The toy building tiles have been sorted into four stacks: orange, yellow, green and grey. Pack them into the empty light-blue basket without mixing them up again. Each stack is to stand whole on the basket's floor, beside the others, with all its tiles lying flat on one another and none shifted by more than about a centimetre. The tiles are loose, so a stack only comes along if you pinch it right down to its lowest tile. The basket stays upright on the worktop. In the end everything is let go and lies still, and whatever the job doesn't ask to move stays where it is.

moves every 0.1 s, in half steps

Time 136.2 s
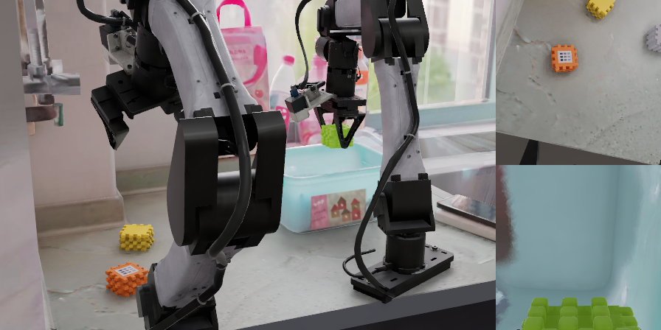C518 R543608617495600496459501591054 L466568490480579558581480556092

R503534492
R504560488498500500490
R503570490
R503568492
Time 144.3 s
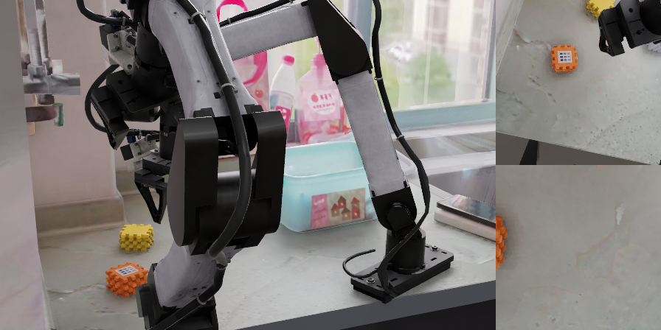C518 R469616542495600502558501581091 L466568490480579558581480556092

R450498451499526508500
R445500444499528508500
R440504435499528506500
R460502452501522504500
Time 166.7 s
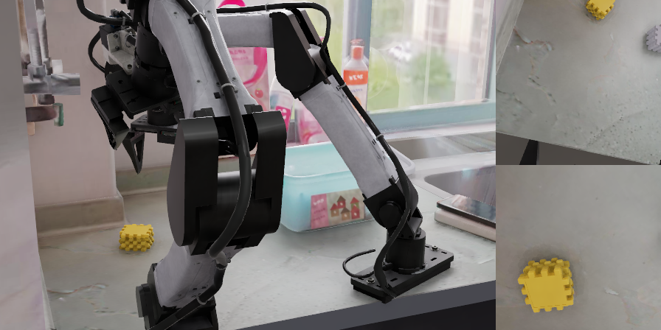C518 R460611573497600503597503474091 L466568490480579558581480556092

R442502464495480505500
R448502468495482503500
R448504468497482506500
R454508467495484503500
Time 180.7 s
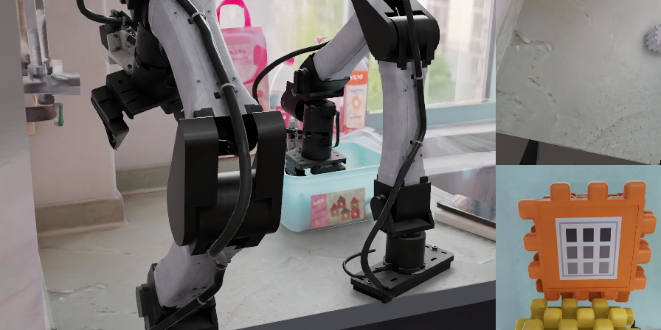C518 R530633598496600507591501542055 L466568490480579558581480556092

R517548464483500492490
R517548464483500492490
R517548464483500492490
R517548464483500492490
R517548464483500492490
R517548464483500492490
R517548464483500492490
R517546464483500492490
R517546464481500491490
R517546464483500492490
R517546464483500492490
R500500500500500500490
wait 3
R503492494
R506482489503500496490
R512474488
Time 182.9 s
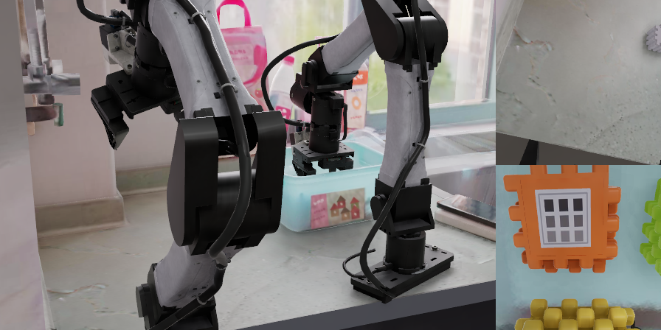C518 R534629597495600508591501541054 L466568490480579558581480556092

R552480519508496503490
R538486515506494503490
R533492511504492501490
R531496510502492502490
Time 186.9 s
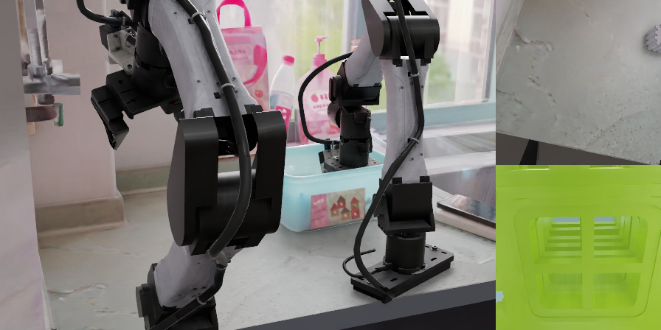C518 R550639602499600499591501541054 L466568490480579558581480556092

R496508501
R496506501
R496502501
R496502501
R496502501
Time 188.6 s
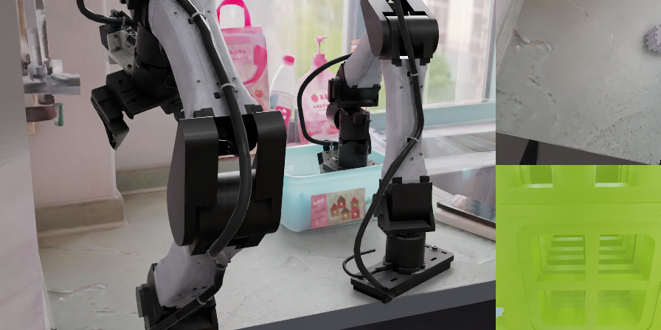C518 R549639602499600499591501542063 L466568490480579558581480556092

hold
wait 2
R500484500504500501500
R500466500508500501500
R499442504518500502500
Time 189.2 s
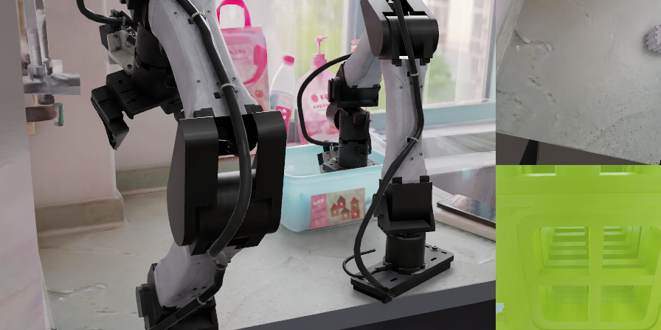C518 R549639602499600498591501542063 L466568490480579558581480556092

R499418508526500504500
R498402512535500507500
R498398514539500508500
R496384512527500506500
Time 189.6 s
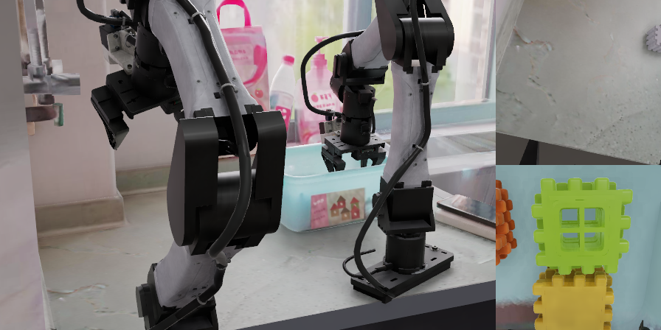C518 R549626604496599515591497542063 L466568490480579558581480556092

R497374506514500502500
R465376503510500501500
R436380499512502502500
R424416479508504501500
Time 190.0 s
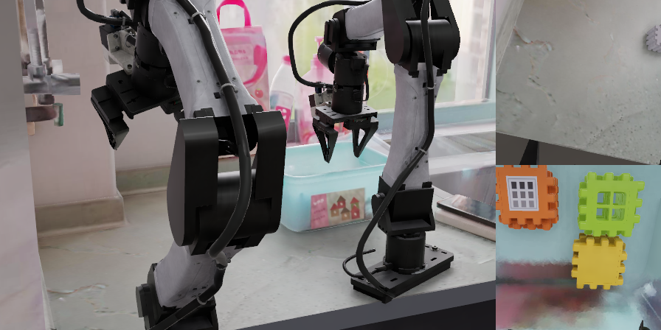C518 R542609599496599512589498546063 L466568490480579558581480556092

R426446478508510501500
R433466472506512501500
R433470472504512501520
R431470474504514503520
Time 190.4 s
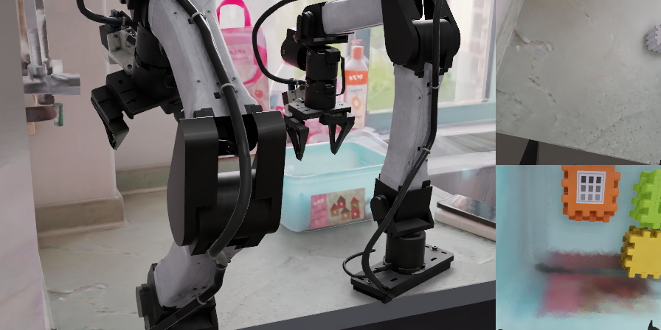C518 R529606592497600509588498547078 L466568490480579558581480556092

R429474476504514503510
R429480474500514500500
R427482474500514500500
R427480476500512500500
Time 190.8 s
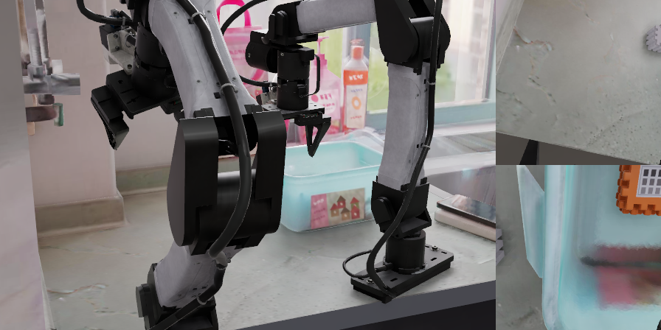C518 R517606584499600505589498546083 L466568490480579558581480556092

R427482476500512502500
R425484473500512502500
R425484471500512502500
R421490473499512504500
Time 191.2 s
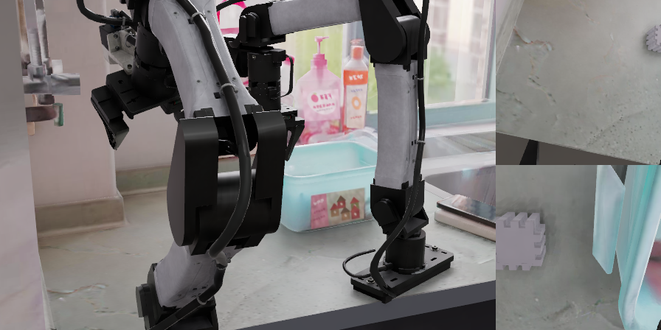C518 R506606579502600503589497546083 L466568490480579558581480556092

R418498476501512506500
R420502477499512508500
R441498486499510508500
R460508496499510508500
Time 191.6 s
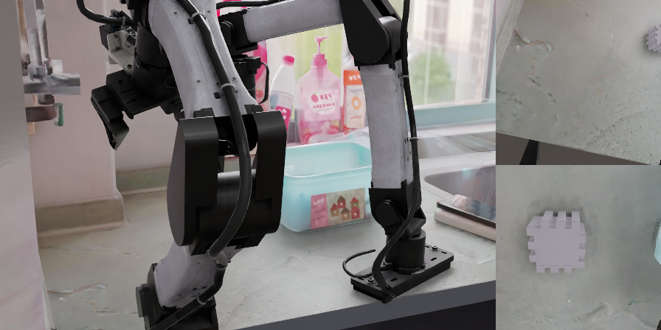C518 R496609573503600500590497544083 L466568490480579558581480556092

R475518503499508506500
R484526502499506504500
R493530495
R499530494496502499500
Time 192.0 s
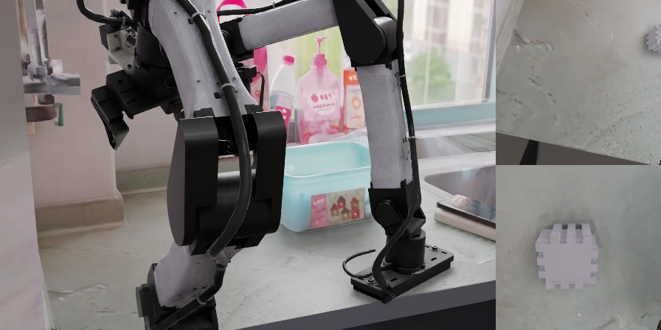C518 R493613574502600501591498542083 L466568490480579558581480556092

R497524494
R497516495496502499500
R496514497
R492514501
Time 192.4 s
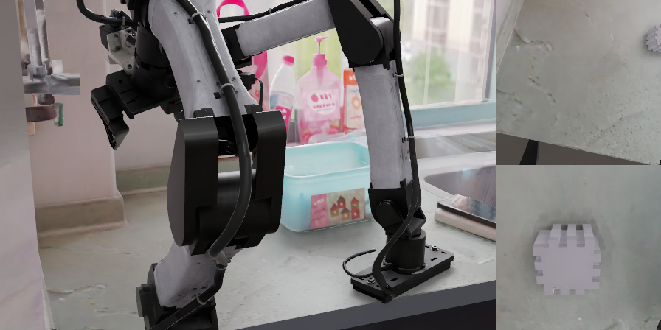C518 R493616573503600500591498542083 L466568490480579558581480556092

R490516503
R492518503499502504500
R494512501
R498506498
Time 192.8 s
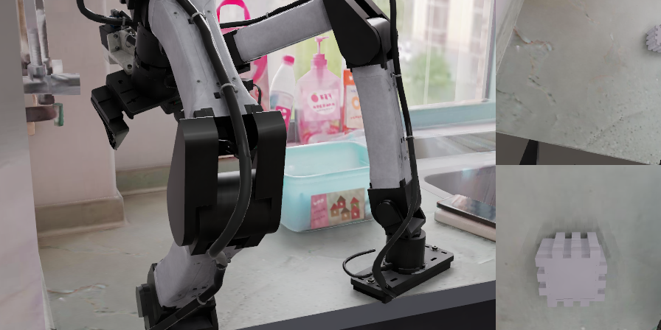C518 R492618574502600500591498542083 L466568490480579558581480556092

hold
hold
hold
hold
hold
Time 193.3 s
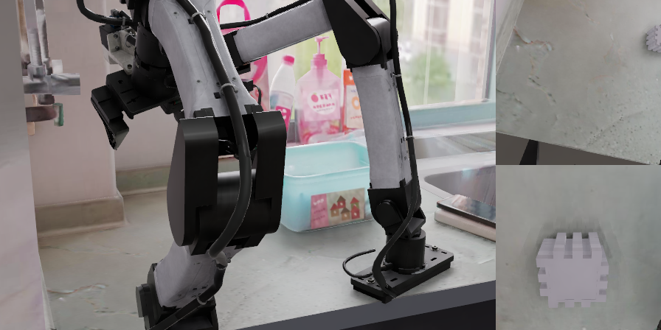C518 R492619574502600499591499542083 L466568490480579558581480556092

hold
hold
hold
R502520500
R505542497
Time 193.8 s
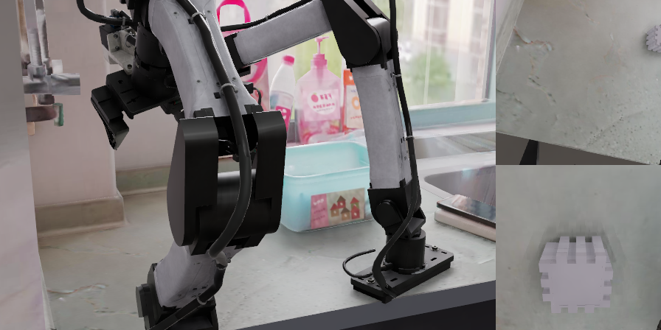C518 R492621574500600500591500541083 L466568490480579558581480556092

R507562495
R505564495
R503560494
R505544495497498495500
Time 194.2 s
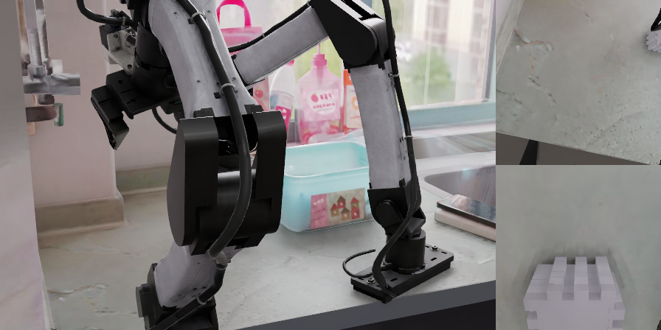C518 R492630574499600500591501541083 L466568490480579558581480556092

R505538495
R503534496
R503534496
R505530497
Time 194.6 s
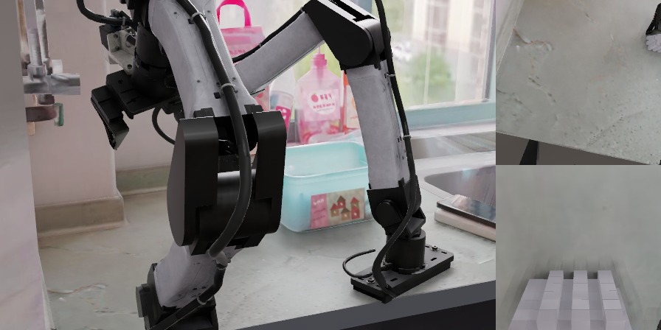C518 R492635573499600500591501541083 L466568490480579558581480556092

R503522496
R502520498
R498520500
R498524500
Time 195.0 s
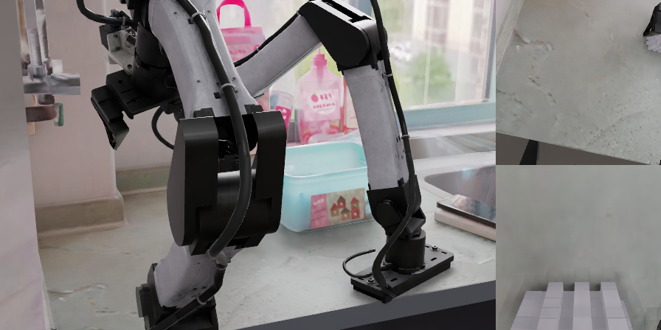C518 R492637573499600500591501541083 L466568490480579558581480556092

R500520498
R502516498499498496485
R500514498498498498485
R500512500498498498492
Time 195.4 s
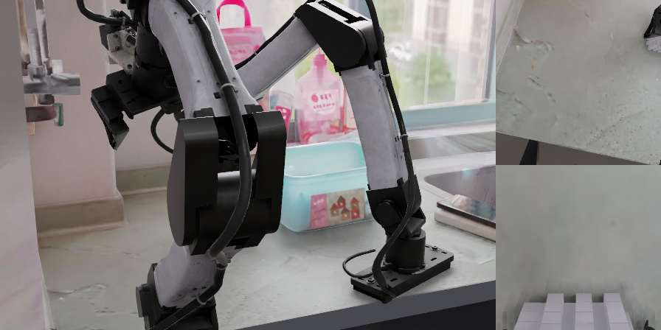C518 R491639573500600500591501541068 L466568490480579558581480556092

R500510498
R502508498
R502508498
R502506498
R502506498
R500506500
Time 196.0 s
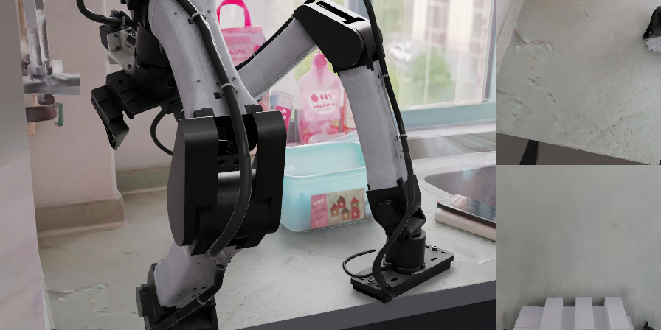C518 R492640573500600499591500541068 L466568490480579558581480556092

hold
hold
hold
hold
R498500500500498500476
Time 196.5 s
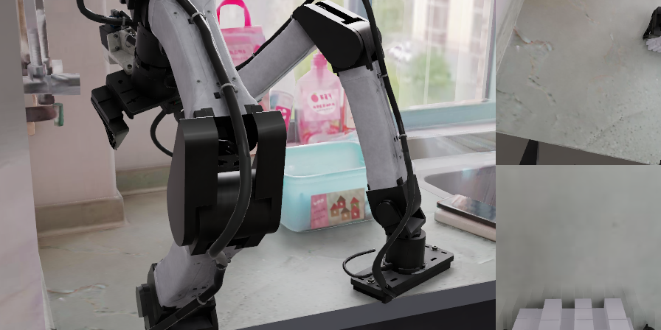C518 R492641573501600499591500541062 L466568490480579558581480556092

R500500500500498500476
R498500500500498500488
R498500500500498500490
R498500500500498500490
R498500500500498500490
R498488500502498502490
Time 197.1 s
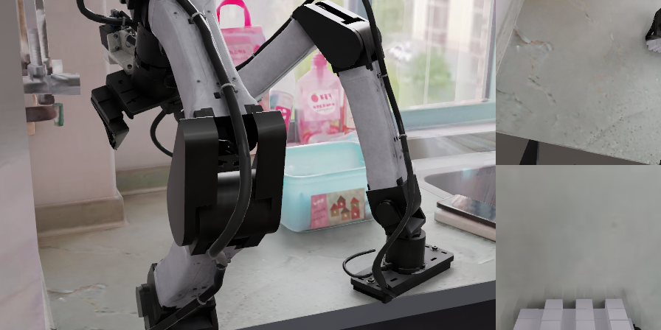C518 R492641573501600499591500541055 L466568490480579558581480556092

R498476500503498505490
R498446500
R496418501503500506490
R488372510507500511490
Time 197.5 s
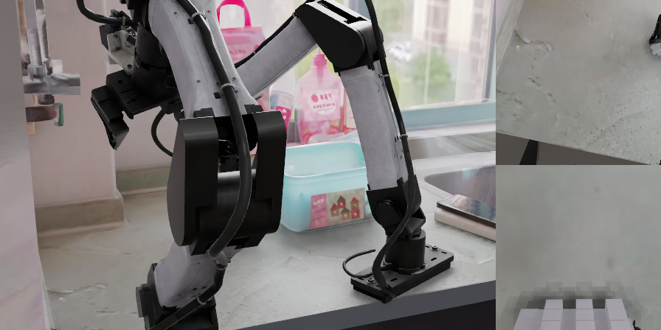C518 R495636571506600496591496542055 L466568490480579558581480556092

R477338521512502518490
R492328529511502520490
R509332536512502518490
R544356547510502516490
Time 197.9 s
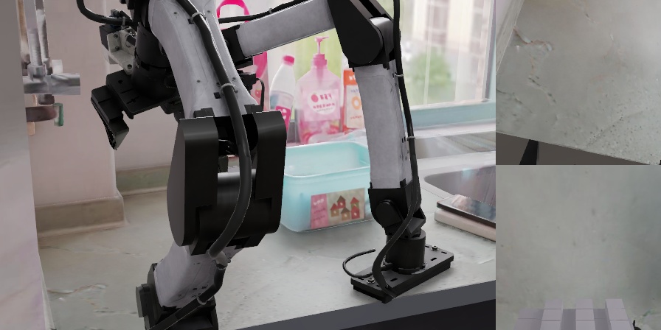C518 R495613573503600497590499543055 L466568490480579558581480556092

R570376560512504516490
R585414558510502512490
R584444548509498509490
R583466540507496505490
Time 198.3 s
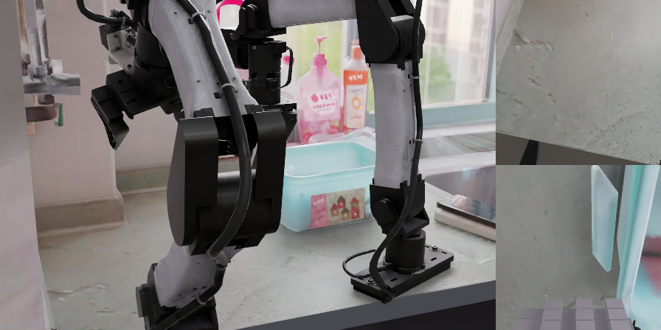C518 R507603582499600499591501541055 L466568490480579558581480556092

R567478524504496503490
R572484522
R577486527
R586486532
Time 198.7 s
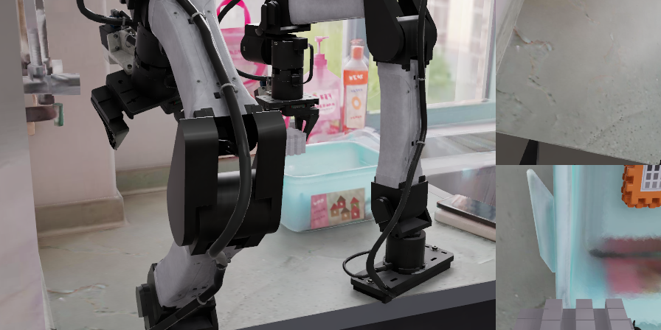C518 R516602586500600498591501541055 L466568490480579558581480556092

R564484519
R554490518506496501490
R548496519506498501490
R551498523506500501490
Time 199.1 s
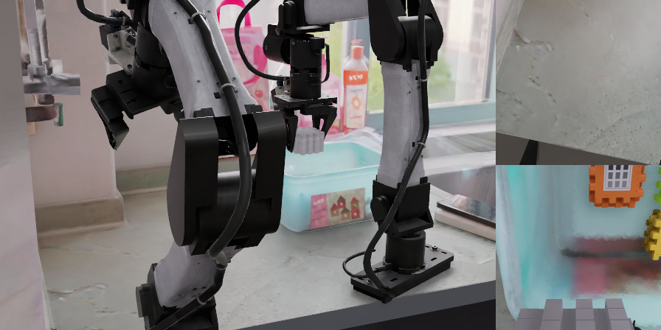C518 R526603591500600497591501542055 L466568490480579558581480556092

R543496522508500503490
R532494515508500503490
R523498507
R518502504504502501490
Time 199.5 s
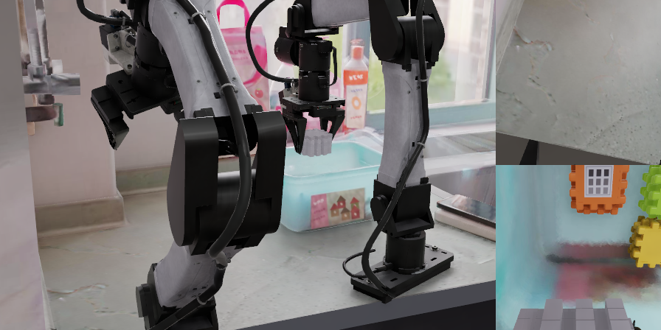C518 R529605593499600498590501543055 L466568490480579558581480556092

R516504504
R515504506
R515508506502504498490
R515510506
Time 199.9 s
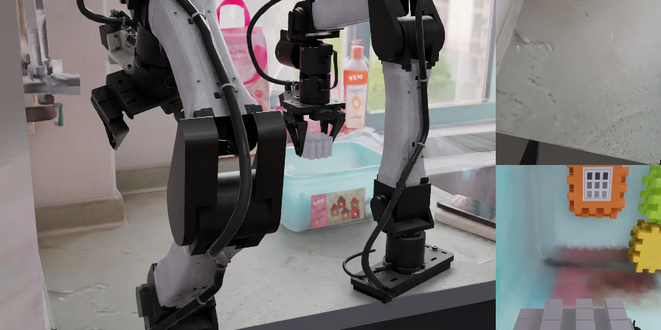C518 R529606594499600499590501544055 L466568490480579558581480556092

R515510506
R516506504
R516502502
R514500502
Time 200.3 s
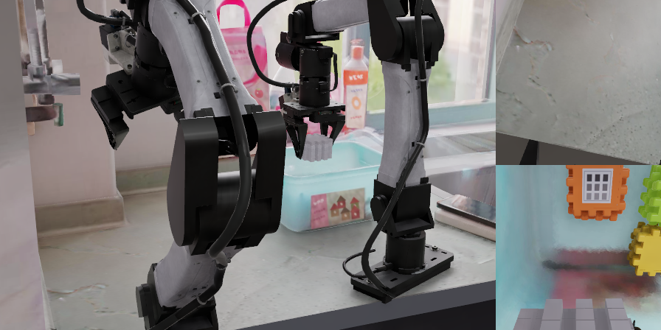C518 R529607594499600498590501544055 L466568490480579558581480556092

R514500502
R514500504
R512498504
R506498503
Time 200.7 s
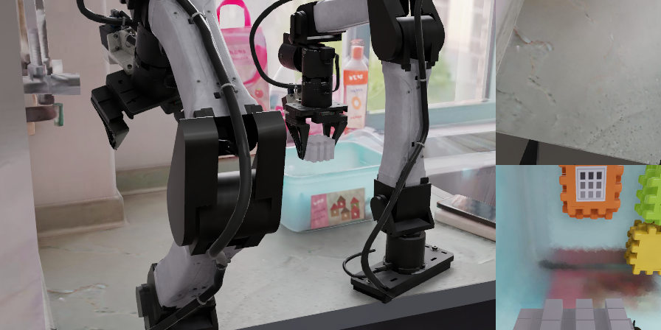C518 R530608594499600498590501543055 L466568490480579558581480556092

R504498501
R502496500
R502496500
R502496500
R502496500
R502496500
R502496500
hold
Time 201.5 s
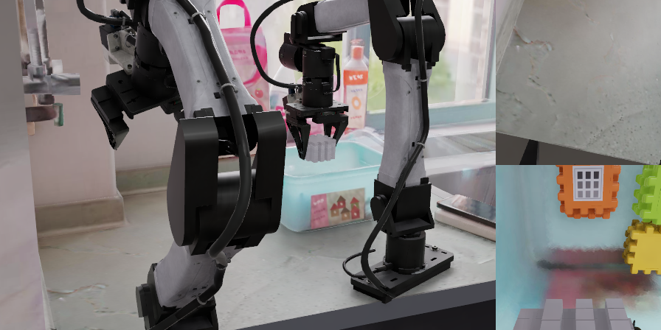C518 R531608594500600499591501542055 L466568490480579558581480556092

hold
hold
hold
R500520500
R502540502502500502490
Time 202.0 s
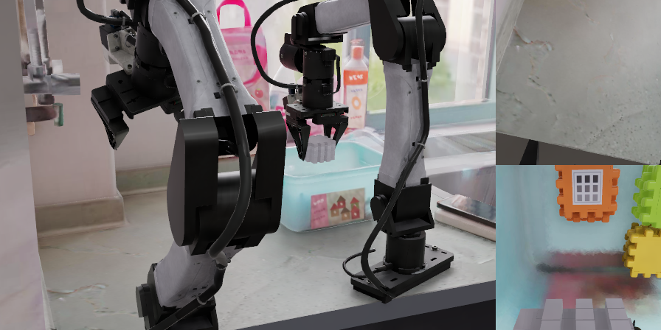C518 R531609595499600500591501542055 L466568490480579558581480556092

R502562498504500503490
R503566494
R501552492502500502490
R501542494
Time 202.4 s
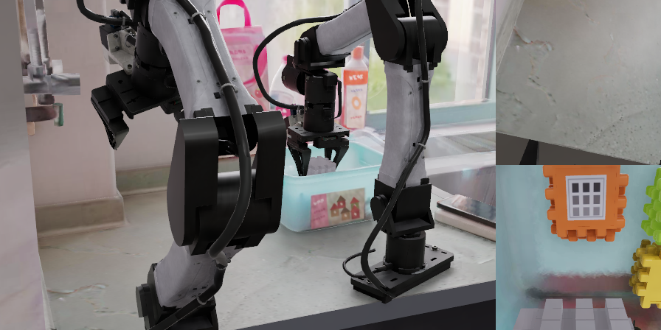C518 R531620595498600503591501542055 L466568490480579558581480556092

R501536496504500503490
R499534496
R501528494
R498516498500498500490
